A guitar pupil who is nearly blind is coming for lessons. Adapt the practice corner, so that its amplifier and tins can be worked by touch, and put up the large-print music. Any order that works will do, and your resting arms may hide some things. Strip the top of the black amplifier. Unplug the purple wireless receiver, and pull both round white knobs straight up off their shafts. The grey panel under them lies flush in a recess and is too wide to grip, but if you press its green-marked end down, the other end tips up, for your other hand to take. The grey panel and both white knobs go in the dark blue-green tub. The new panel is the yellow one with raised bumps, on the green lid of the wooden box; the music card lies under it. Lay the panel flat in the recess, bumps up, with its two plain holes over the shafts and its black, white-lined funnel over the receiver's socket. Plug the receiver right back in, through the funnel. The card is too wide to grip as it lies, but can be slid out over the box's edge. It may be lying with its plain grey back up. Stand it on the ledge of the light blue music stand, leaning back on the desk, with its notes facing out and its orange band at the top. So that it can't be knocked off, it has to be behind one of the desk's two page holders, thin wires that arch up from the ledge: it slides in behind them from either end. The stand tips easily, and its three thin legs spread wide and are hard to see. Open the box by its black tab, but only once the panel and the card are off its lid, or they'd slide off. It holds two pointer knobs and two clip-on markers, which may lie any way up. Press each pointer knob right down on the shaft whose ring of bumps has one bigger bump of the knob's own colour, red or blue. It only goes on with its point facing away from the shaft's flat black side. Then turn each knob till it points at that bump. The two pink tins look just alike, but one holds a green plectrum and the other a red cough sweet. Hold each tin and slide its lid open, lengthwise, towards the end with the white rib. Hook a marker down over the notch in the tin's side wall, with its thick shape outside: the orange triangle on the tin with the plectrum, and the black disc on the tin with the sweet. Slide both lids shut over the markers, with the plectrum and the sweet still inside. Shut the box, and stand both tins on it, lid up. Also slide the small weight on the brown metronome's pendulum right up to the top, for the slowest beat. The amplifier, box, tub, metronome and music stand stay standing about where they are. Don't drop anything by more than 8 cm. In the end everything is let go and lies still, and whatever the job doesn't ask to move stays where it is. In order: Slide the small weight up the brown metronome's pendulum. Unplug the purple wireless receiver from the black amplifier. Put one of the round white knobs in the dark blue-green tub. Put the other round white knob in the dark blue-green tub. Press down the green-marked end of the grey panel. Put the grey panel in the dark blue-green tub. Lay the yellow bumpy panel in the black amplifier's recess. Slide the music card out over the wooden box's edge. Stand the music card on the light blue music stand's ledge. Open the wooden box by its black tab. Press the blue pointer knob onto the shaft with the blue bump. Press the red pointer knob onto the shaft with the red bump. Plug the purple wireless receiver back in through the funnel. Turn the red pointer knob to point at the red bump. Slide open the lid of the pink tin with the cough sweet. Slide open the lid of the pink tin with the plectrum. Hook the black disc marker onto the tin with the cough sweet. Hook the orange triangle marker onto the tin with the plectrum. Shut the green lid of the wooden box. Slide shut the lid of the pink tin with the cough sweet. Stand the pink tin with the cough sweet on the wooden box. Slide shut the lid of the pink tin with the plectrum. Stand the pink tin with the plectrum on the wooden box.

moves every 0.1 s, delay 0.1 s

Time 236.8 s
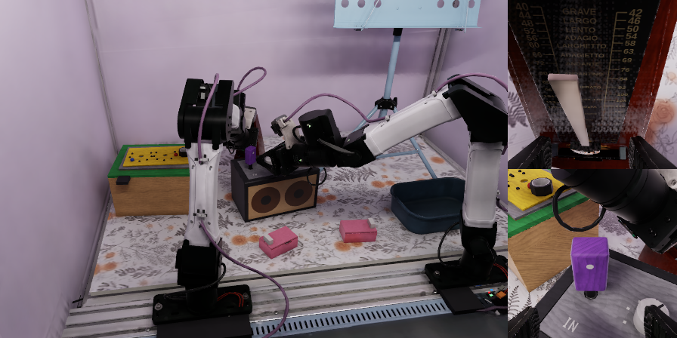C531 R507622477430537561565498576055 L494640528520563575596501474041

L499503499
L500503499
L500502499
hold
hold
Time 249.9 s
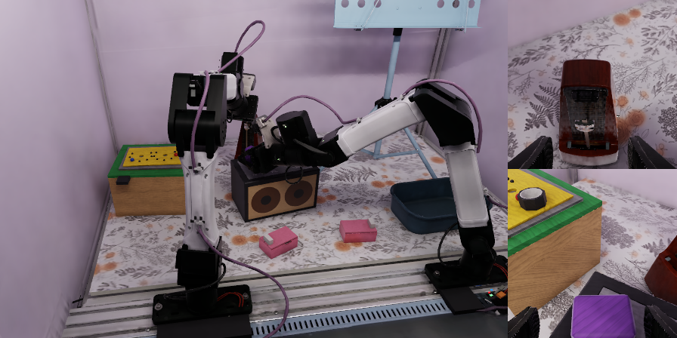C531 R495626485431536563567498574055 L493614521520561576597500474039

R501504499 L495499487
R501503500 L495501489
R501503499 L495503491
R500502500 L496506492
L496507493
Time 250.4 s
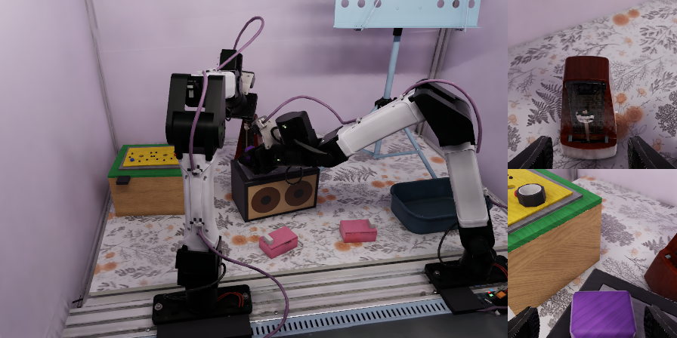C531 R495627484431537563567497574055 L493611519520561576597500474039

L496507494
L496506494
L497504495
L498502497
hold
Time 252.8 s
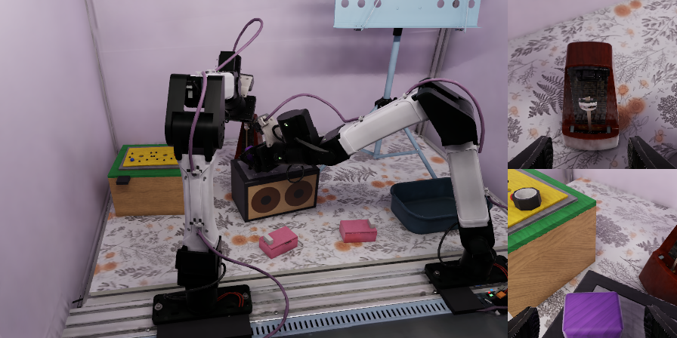C531 R497625485433537564568497573055 L492613517520563575596501474039

R499502500
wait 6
R498504501
R496506502
R496507502
R496507503
R496507502
R496506502
R496505502
R496505502
R496504502
R497500502
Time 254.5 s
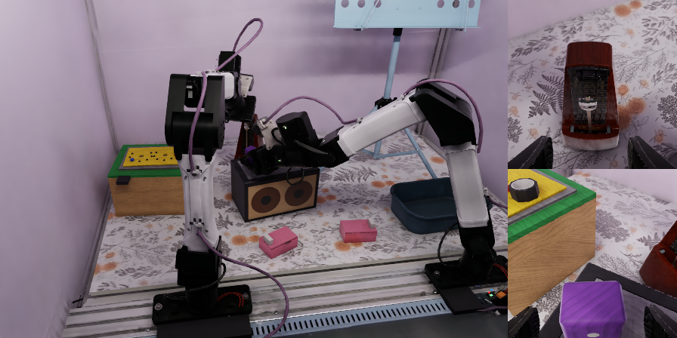C531 R497628485433538564568497573055 L492613517520563575596501474039

R497495502
R497492502
R498493502
R499495501
hold
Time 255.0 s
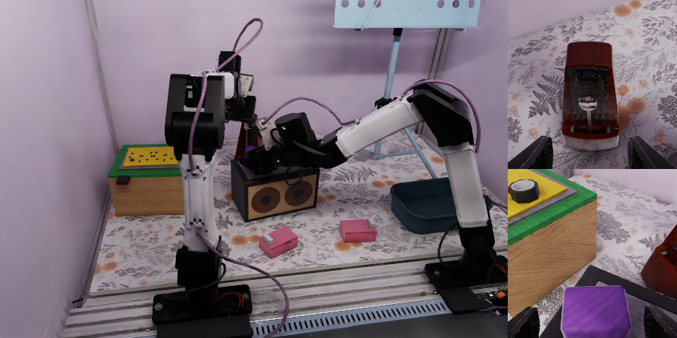C531 R496628485433537564568497573055 L492613517520563575596501474039

hold
hold
R500500499500499500466
R500500499500499500466
R500500500500499499479
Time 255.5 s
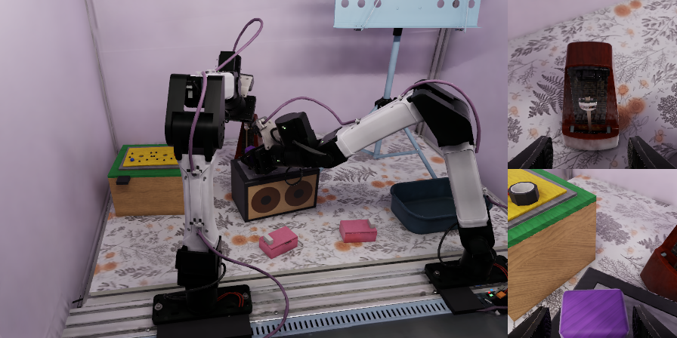C531 R496627485433537564568497573034 L492613517520563575596501474039

R501500500
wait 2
R500495500501500501506
R499489501502500502500
R498484502503500503500
R497479503504500504500
R496474503505500505500
R496469504506500506500
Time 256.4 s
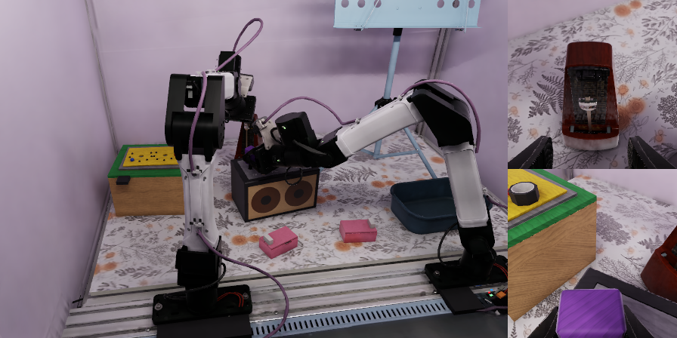C531 R496627486433537564568497573025 L492613517520563575596501474039

R496462504506500506500
R496455504505500506500
R496456504505500507500
R496457503505500508500
R497457503506500509500
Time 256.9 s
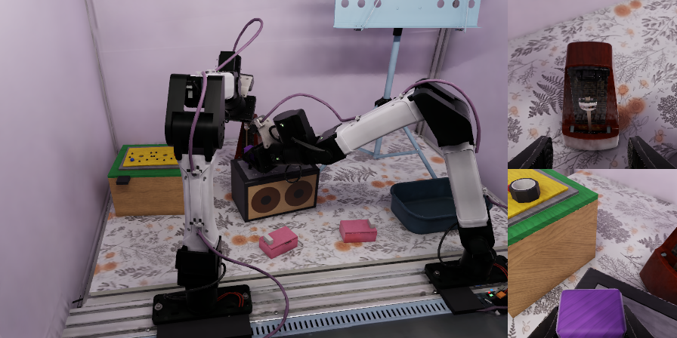C531 R496627486433539563567495574025 L492613517520563575596501474039

R497458503506500510500
R497458503506500510500
R497458503506500510500
R497460503506500509500
R497468503504501508500
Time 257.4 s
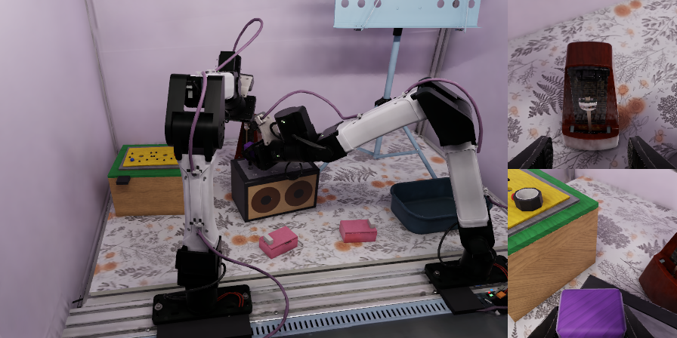C531 R495622486432536564567495574026 L492613517520563575596501474039

R499487502502501504500
R502515499498501496500
R503533499496501491500
R503535499496501491500
R502534499496500491500
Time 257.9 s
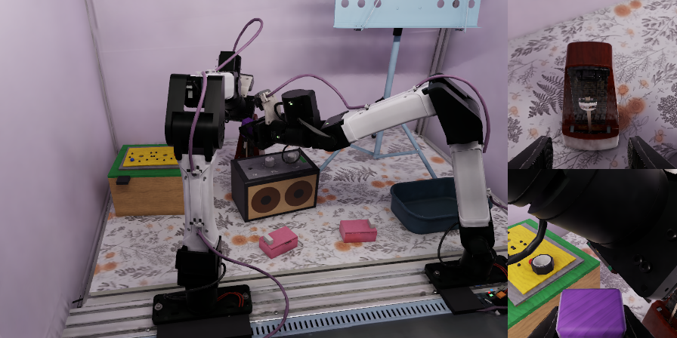C531 R494608487428523566568500574026 L492613517520563575596501474039

R502531498496500492500
R501527498497500493500
R501516499498500496500
R500504499
R500496500
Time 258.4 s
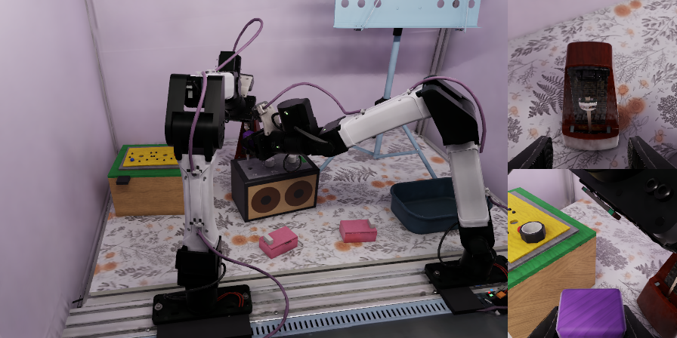C531 R495617487431531565568496573026 L492613517520563575596501474039

R499494500
R499494500
R499495500
R499495500
R500495500
R500495500
R500495500
R508490500499500497500 L494497486497497500461
R516485501496501493500 L487493473493494500461
R523481500494501489500 L482491461490491501478
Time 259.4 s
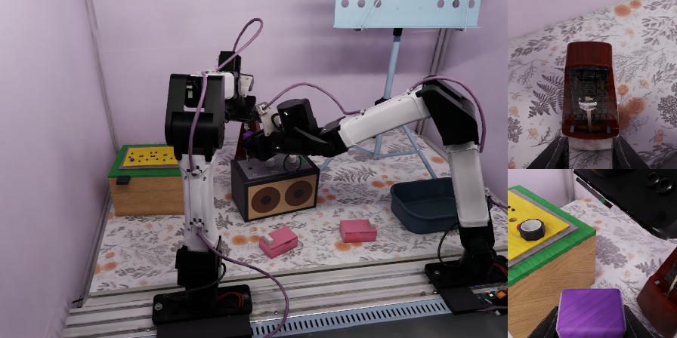C531 R495618487432533565568496573026 L492613516520564574597501474011

R527474501493502487500 L477487452488489501500
R528469501493502487500 L475489449486488501500
R529474499492502486500 L474495448484487502500
R531485497490501485500 L474498448483487502500
R533493497489501483500 L474496448484487503500
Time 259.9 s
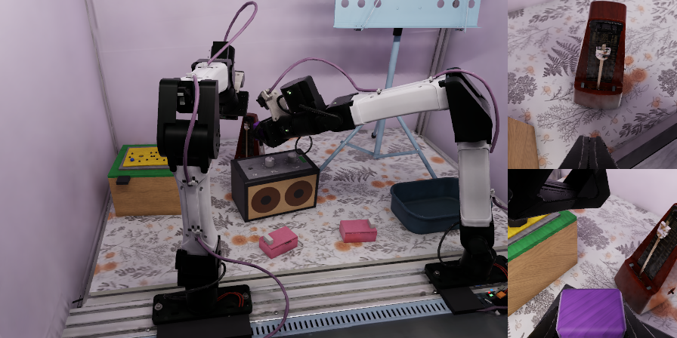C531 R503610488439546564569491572026 L485607502513571569599498483000

R534495496488501483500 L474491448485487503500
R534495495487501484500 L474485448486487503500
R534494494487501485500 L474483448487487503500
R534495493487502485500 L474486447486487503500
R539499493485502484500 L481492459489490503500
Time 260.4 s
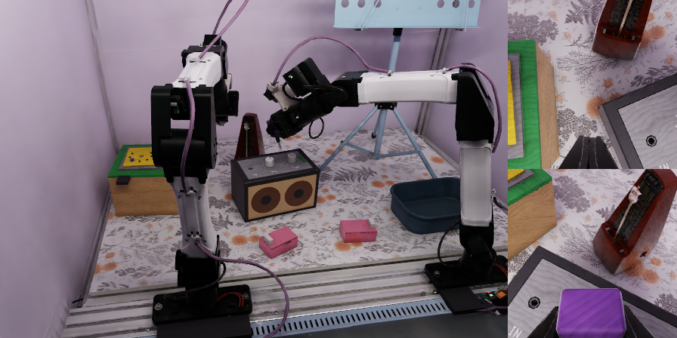C531 R513609489451563560569485571026 L478604486504581558600498496000

R542504492482503482500 L487496472492493502500
R546513492479503480500 L493499484494495502500
R547521491478504479500 L494498490496496502500
R547532490476504477500 L495497493498497502500
R548538488474504477500 L495496494498497502500
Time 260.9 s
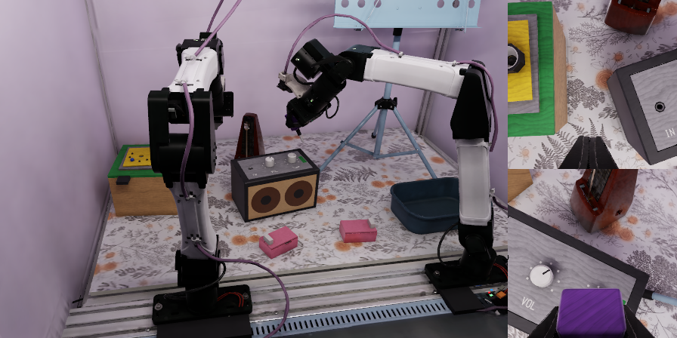C531 R526607490466579552569484570026 L475603479500585552600499501000

R548539487474504478500 L496496496
R549538486474504480500 L498497497
R547538486474504481500 L499499498
R544537486475504483500 L500502499
R533528487480503487500 L501502500
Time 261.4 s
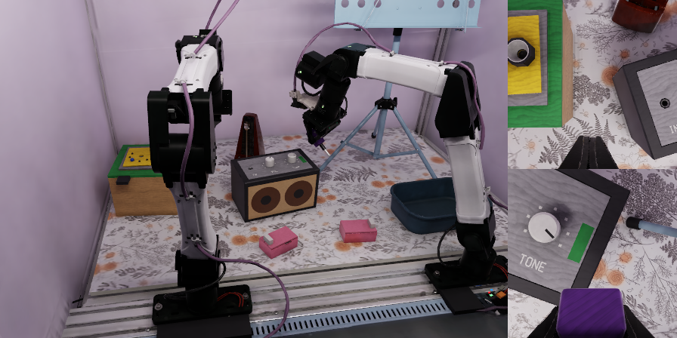C531 R542619490489594531571485569026 L474602477498586551600501504000

R531529485480502488500
R532532485479502488500
R530532485480501488500
R534539486479502487500
R535542484478502487500
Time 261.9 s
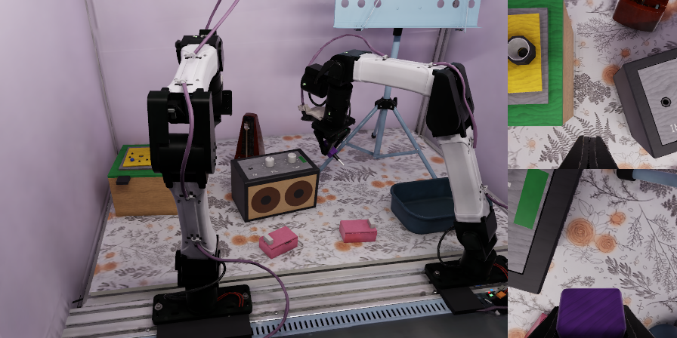C531 R551628491501599516574489567026 L474602477497586551600501504000

R532539483479502488500
R532540484478502488500
R531541483478503489500
R528536483479502491500
R529538482479503491500
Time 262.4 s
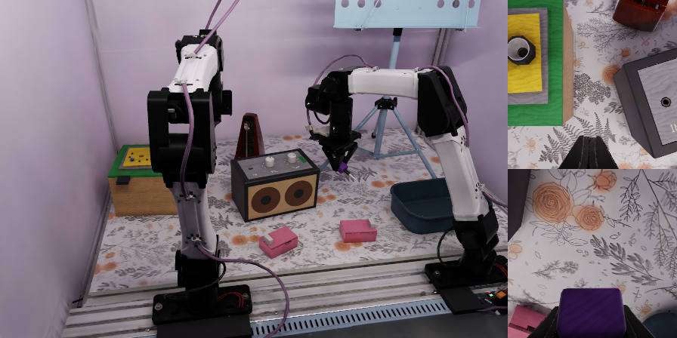C531 R561642491512599500576491564026 L474602477497586551600501504000

R528538483479503491500
R522529483482502493500
R520530483483501493500
R518527483484501495500
R517526483485501495500
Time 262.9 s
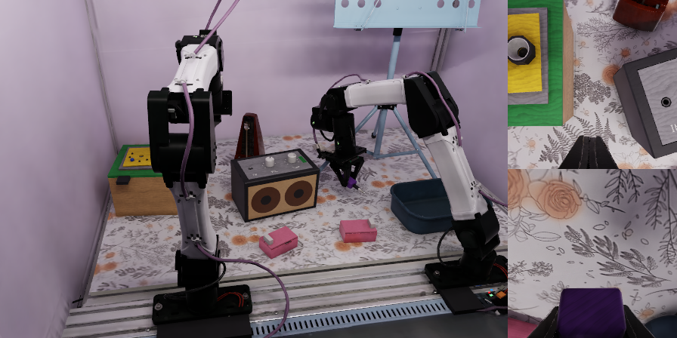C531 R568654491519597486578494562026 L474602477497586551600501504000

R515526484486501495500
R512523485488501496500
R509519484490500497500
R508512484490500498500
R508510484491500498500
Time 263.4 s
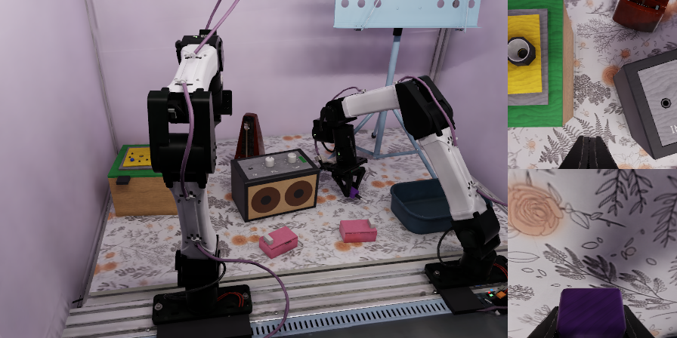C531 R570663491521596480579495562026 L474602477497586551600501504000

R507510485491500498500
R508512484491500497500
R508513484490500497500
R508513484490500497500
R508511483490500497500
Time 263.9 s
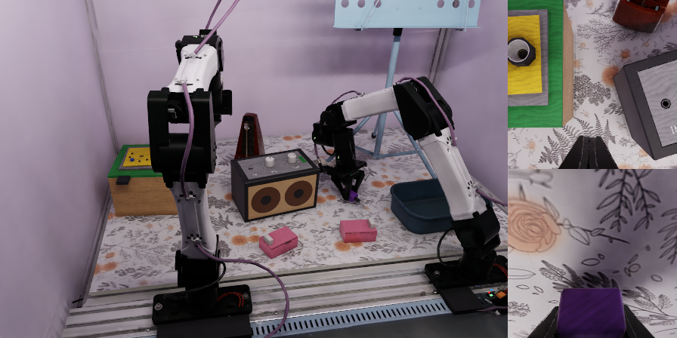C531 R570666491520596481579496562026 L474602477497586551600501504000

R509508483490501497500
R509505483491501497500
R509503483491501497500
R509503483490500497500
R509502483490500497500
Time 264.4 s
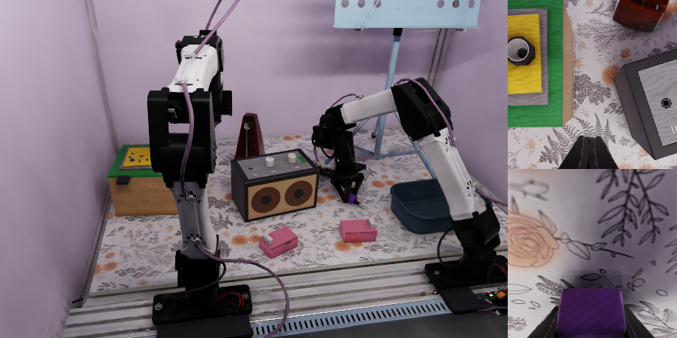C531 R570668491520596481579496562026 L474602477497586551600501504000

R509501483490501497500
R509501483491501497500
R508499485492500497500
R506499489494500497500
R504499493496500498500
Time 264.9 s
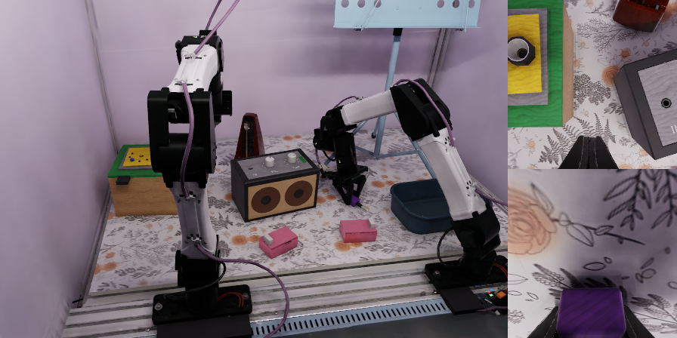C531 R572668488521594475579498561026 L474602477497586551600501504000

R502499497
hold
R499499502
R499499502
R499499502
R499499502
R499500502
R499500502
R499499502
R499500502
R499500502
R499500502
R499500502
R499500502
R499500502
R499500502501500500521
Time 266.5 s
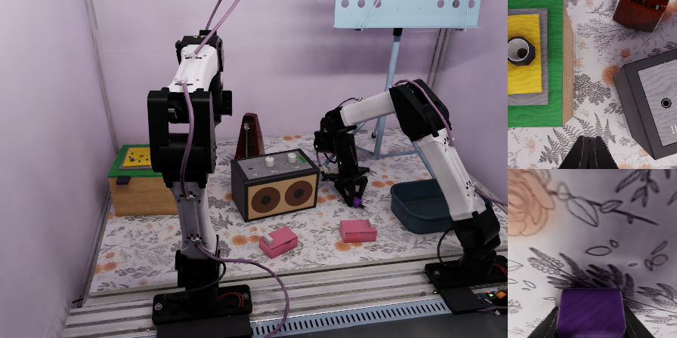C531 R573668486523593472579499561026 L474602477497586551600501504000

R499499502501500500521
R499499501501500500515
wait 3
R499484501
R499468501
R493451501503498502500
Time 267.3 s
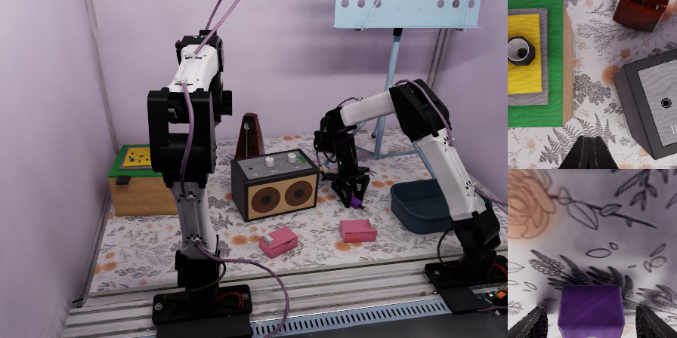C531 R572667487523593472579499561046 L474602477497586551600501504000

R490439498505497504500
R479431494510495508500
R469427492514493511500
R459431491517491514500
R455437491518491515500
